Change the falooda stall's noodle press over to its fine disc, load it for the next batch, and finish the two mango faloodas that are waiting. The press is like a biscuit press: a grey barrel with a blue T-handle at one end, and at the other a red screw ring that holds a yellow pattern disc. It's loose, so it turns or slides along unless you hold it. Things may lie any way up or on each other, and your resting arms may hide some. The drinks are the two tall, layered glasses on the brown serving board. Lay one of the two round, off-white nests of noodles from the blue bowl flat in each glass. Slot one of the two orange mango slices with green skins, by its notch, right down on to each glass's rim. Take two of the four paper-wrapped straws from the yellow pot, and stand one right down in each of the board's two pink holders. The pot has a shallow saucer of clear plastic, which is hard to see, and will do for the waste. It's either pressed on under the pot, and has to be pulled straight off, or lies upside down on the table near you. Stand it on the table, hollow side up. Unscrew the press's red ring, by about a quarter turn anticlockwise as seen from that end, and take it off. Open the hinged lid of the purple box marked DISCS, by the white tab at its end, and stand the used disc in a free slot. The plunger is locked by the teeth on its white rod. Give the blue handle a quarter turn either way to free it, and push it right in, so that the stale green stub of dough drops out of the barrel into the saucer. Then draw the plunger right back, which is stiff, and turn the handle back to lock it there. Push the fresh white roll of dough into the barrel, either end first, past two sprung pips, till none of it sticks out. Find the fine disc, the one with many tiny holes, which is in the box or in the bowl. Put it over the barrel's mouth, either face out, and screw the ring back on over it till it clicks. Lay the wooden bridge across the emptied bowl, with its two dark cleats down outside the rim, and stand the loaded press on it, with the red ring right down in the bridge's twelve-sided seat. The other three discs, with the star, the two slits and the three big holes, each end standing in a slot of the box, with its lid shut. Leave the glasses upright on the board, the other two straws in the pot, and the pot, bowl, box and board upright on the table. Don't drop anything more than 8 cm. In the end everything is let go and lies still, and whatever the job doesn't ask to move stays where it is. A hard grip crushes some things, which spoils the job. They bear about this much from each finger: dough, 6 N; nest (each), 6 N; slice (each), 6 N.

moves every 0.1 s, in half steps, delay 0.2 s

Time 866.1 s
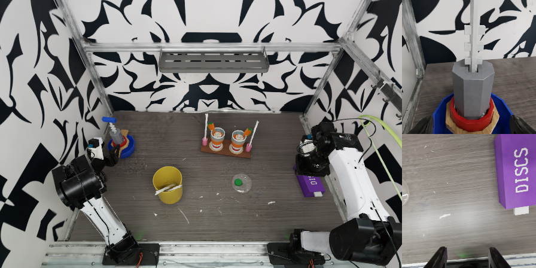C551 R600678345502599517599500490040 L402696392519509598598499481071

hold
hold
hold
hold
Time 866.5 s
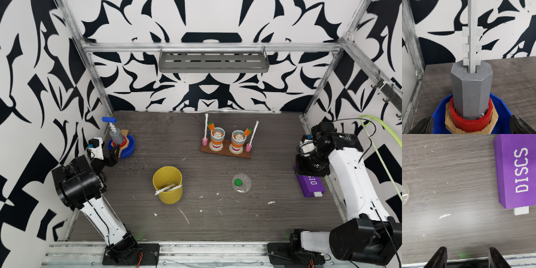C551 R600678345502599517599500490040 L402695392520509598598499480071

hold
hold
hold
hold
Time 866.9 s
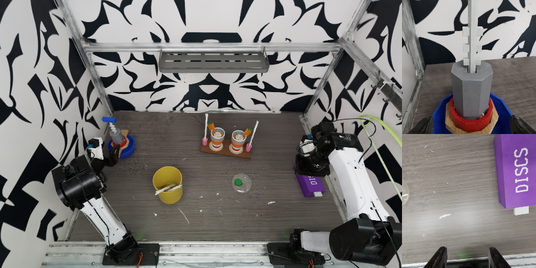C551 R600678345502599517599500490040 L402695392520509598598499480071

hold
hold
hold
hold
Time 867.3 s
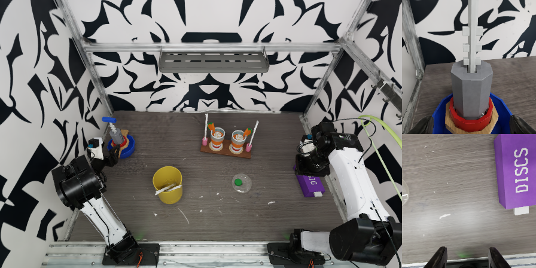C551 R600678345502599517599500490040 L402695391520509598598499480071

hold
hold
hold
hold
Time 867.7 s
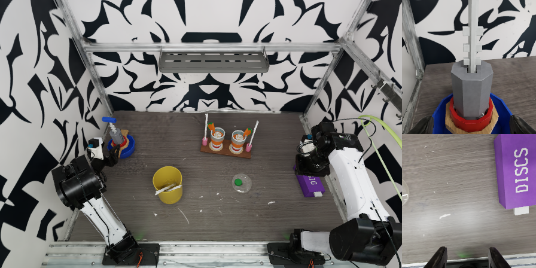C551 R600678345502599517599500490040 L402695392520509598598499480071

done
